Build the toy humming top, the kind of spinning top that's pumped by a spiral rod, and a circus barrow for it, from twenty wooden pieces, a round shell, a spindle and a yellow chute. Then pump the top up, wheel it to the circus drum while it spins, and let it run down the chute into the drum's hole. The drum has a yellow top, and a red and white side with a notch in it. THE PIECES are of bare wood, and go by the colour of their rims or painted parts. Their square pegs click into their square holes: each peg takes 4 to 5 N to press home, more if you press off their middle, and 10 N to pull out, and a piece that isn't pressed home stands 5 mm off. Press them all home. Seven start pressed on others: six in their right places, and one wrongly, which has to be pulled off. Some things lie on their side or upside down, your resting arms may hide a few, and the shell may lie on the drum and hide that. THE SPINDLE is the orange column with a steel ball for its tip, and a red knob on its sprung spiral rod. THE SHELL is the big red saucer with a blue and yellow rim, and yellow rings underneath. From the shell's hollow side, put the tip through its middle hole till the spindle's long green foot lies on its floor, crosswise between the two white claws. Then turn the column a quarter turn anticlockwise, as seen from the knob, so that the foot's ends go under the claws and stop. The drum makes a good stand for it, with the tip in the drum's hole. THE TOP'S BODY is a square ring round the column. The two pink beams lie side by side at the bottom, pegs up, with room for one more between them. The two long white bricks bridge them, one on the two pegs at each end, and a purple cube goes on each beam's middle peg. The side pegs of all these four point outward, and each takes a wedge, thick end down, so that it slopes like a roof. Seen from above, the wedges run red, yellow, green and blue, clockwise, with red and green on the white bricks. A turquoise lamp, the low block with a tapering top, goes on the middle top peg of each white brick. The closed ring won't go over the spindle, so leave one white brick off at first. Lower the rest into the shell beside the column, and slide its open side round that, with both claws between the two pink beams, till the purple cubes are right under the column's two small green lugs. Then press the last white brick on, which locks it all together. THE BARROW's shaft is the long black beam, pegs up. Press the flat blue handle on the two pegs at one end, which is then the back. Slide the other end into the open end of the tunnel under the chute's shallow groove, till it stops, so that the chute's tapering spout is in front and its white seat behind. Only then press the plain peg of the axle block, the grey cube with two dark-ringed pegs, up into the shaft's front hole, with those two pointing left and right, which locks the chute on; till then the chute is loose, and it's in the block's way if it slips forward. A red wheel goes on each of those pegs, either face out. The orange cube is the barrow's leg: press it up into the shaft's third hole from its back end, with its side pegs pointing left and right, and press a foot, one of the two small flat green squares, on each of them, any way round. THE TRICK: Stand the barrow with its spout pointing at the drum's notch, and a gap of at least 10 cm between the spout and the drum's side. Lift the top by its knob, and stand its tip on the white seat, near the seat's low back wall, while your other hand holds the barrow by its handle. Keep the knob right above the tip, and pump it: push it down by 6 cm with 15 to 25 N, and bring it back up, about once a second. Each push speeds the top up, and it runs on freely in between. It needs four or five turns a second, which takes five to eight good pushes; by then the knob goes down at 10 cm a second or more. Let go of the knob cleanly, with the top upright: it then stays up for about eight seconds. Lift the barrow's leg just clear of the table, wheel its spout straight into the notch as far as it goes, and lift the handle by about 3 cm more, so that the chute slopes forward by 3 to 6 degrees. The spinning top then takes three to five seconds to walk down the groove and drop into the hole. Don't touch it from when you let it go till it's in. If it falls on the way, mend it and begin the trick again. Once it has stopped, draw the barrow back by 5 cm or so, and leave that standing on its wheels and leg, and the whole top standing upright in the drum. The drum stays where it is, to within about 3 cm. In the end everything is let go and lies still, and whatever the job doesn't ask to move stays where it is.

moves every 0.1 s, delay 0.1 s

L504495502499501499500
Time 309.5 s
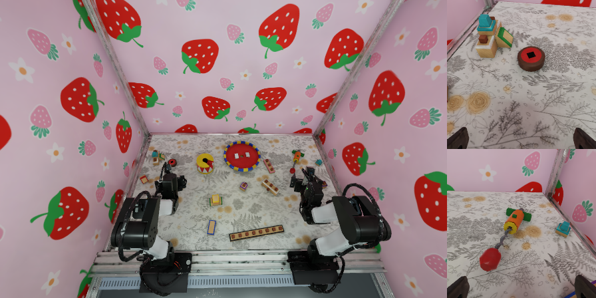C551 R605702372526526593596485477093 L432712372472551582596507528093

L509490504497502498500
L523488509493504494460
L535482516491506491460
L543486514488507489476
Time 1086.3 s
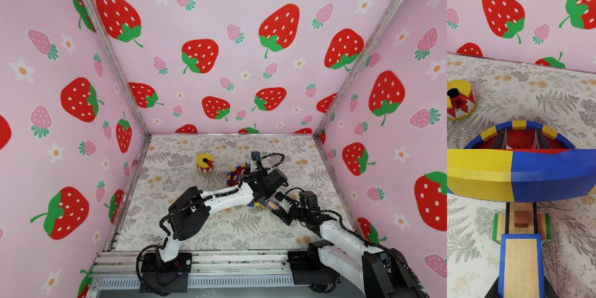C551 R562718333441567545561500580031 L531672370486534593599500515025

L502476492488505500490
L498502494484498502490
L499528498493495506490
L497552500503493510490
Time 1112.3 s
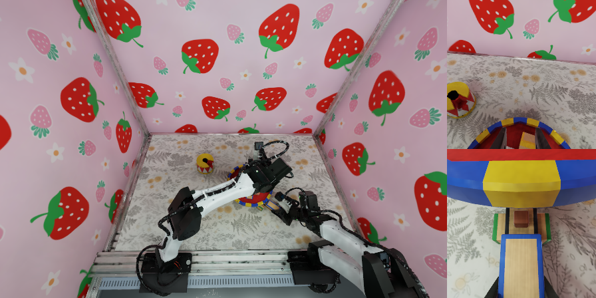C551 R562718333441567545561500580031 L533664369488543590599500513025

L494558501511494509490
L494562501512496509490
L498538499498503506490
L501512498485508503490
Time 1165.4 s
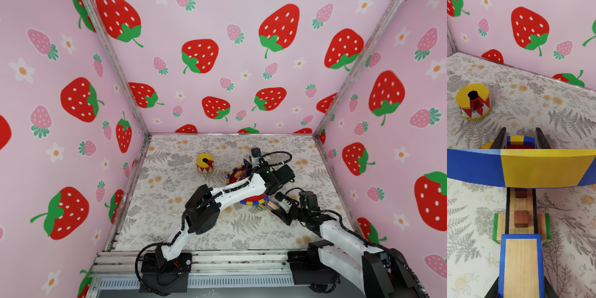C551 R562718333441567545561500580031 L527669372464526590592497538025

L500500500
L501493500496501499490
L501500498497501500490
L500505497496501502490
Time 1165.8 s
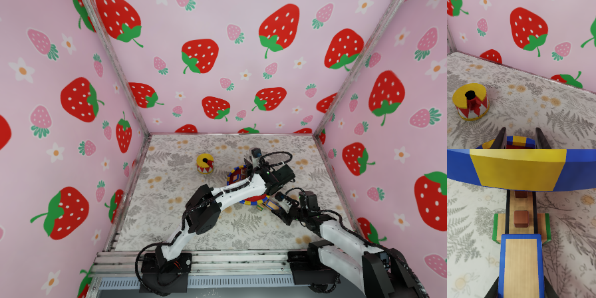C551 R562718333441567545561500580031 L528668372463523590592494539025

L500505497496501502490
L500505497497501502490
L500505497497501502490
L500505498497501502490
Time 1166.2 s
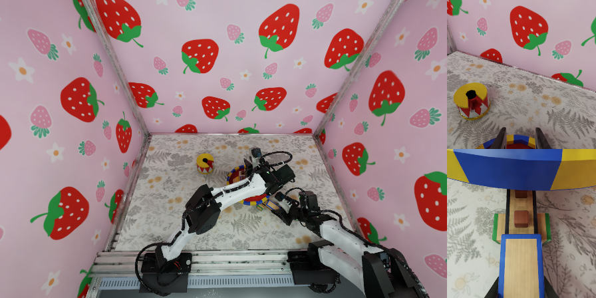C551 R562718333441567545561500580031 L528668372464524590592495539025

L500504498
L501503499
L501502499
hold
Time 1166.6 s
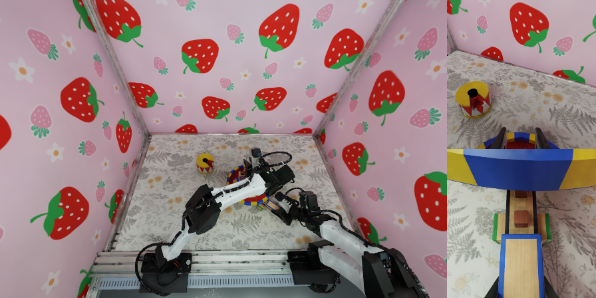C551 R562718333441567545561500580031 L527669371464526589592498538025

hold
hold
hold
hold
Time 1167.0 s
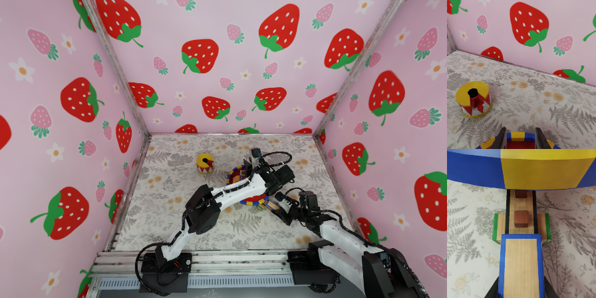C551 R562718333441567545561500580031 L527669371464526589592498538025

hold
hold
hold
hold
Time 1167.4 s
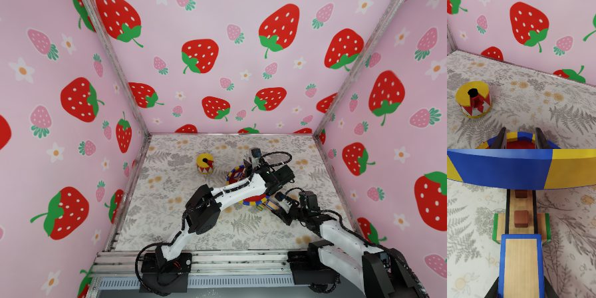C551 R562718333441567545561500580031 L527669371464526589592498538025

hold
hold
hold
hold
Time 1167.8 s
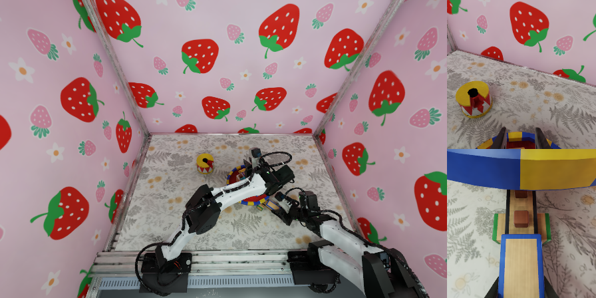C551 R562718333441567545561500580031 L527669371464526589592498538025

hold
hold
hold
hold
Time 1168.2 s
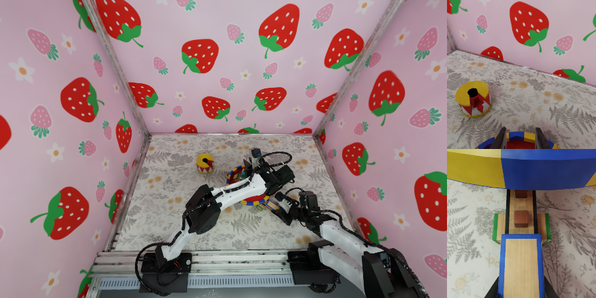C551 R562718333441567545561500580031 L527669371464526589592498538025

hold
hold
hold
hold
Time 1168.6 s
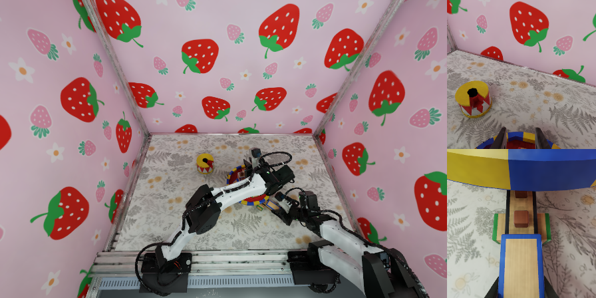C551 R562718333441567545561500580031 L527669371464526589592498538025

hold
hold
hold
L500498500500501500490
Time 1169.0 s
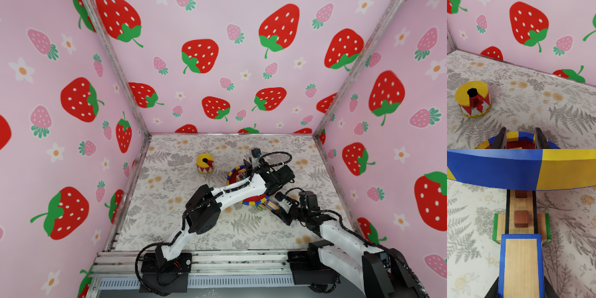C551 R562718333441567545561500580031 L528669371464526589592498538025

L502494500497504500490
L503489499494509500490
L504482498491514500490
L505473496491518499490
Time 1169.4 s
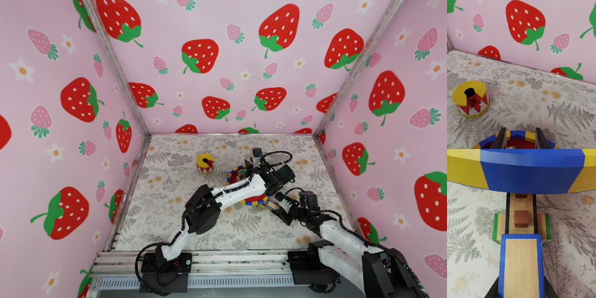C551 R562718333441567545561500580031 L529670371468529590594501533025

L507464497493518498490
L506468498496515498490
L504480500497511499490
L501491500498507500490
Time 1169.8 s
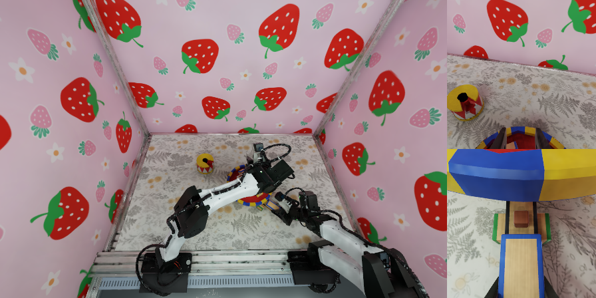C551 R562718333441567545561500580031 L531662370481534592598501520025

L498494501498504499490
L497492500499502498490
L496490500
L496490500
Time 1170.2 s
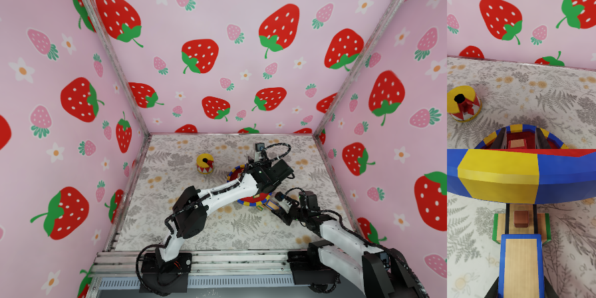C551 R562718333441567545561500580031 L532663370483536592598503517025

L495490500
L496491500
L497494500
hold
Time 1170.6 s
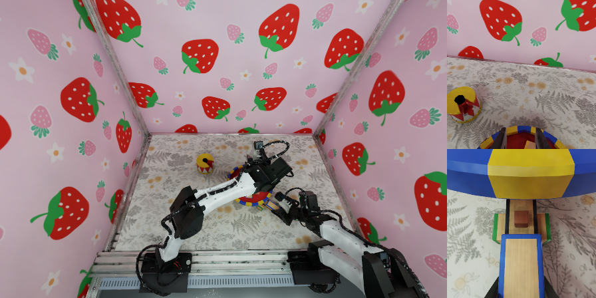C551 R562718333441567545561500580031 L531660371484536592599501517025

L501503500
L501503500
L501502500
L501502500
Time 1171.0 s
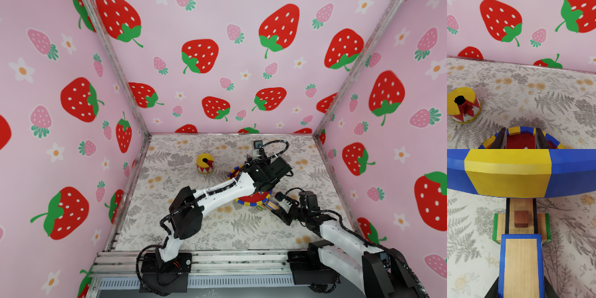C551 R562718333441567545561500580031 L531660371484536592599501517025

L501502500
L501502500
L501502500
L501502500
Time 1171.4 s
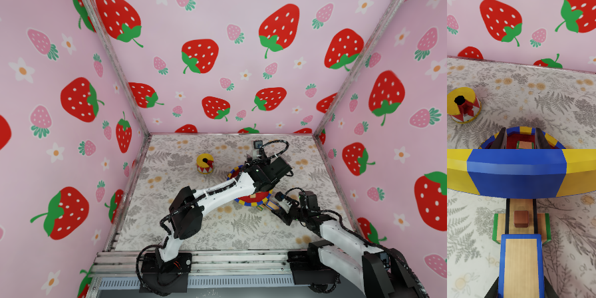C551 R562718333441567545561500580031 L531660371484536592599501517025

L501502500
L501502500
L501502500
L501502500
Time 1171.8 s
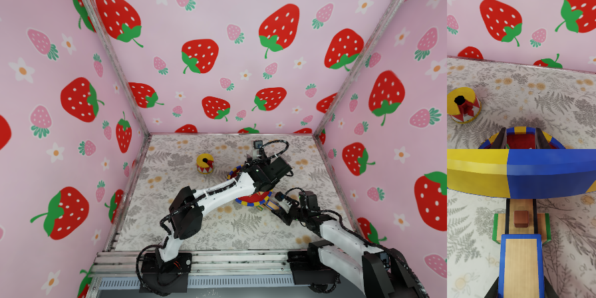C551 R562718333441567545561500580031 L531660371484536592599501517025

L500489501503500498490
L500477501506500496490
L499463501510500493490
L496451501512500490490
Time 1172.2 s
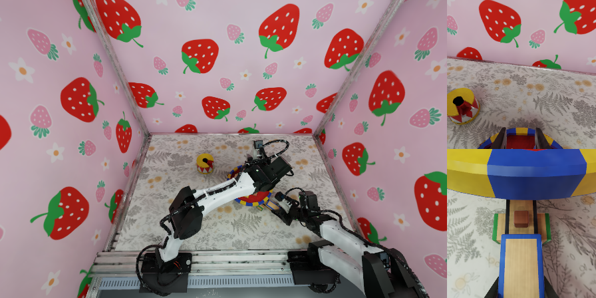C551 R562718333441567545561500580031 L531660371485535592599499516025

L493439499514500488490
L491426498516500485490
L490427498516499484490
L490429498515498483490
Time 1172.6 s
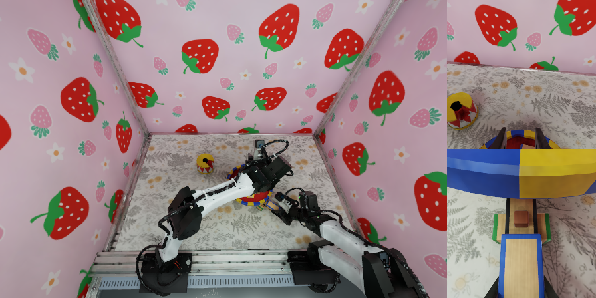C551 R562718333441567545561500580031 L532657371488533594599501512025

L489422497516498482490
L489428497514498483490
L488419497515499482490
L488420497515498481490
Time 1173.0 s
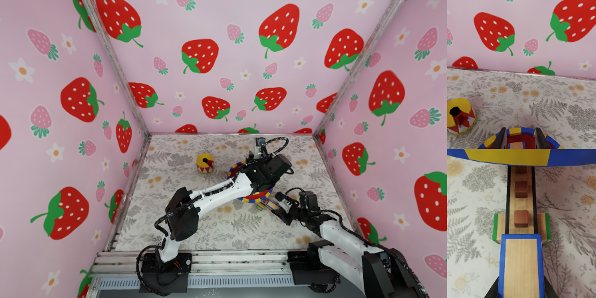C551 R562718333441567545561500580031 L532654371490531594599501511025

L488422497515498480490
L488425497515497480490
L488427497514497480490
L488429497514497481490
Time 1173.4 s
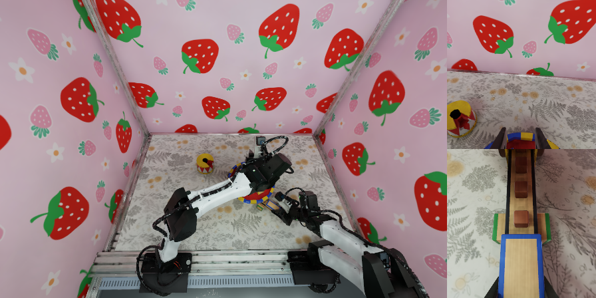C551 R562718333441567545561500580031 L532653371491531595600500510025

L488429497514497481490
L488428497513497481490
L489435498512498483490
L490455497509497488490
